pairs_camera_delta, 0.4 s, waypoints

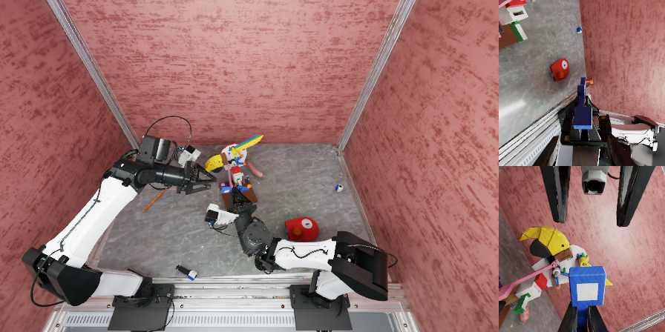R -50 85 705, -31 -82 48, 41 -57 -72, 7. L -125 53 673, 87 22 45, 49 -48 -73, 42. Camera 889, 0 -64 -77

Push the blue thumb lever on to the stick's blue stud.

R: position x=+1 y=-8 z=-12 rotation rx=+1.4 ry=-2.5 rz=+1.6 grip=-7 | L: position x=+10 y=-2 z=-15 rotation rx=-4.1 ry=+2.1 rz=-2.0 grip=+1
